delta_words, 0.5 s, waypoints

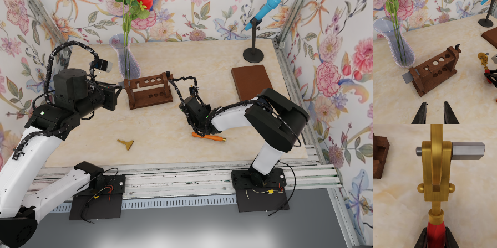R 35 782 497, -7 65 76, 97 -13 20, 19. L -239 558 438, 33 51 79, 93 -1 -38, 22. Camera 829, -1 88 47, 100 1 0

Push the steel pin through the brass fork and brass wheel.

R left 56 up 33 away 12 tipaway 13 tipleft 8 close 19 L right 0 tipaway 0 close 1
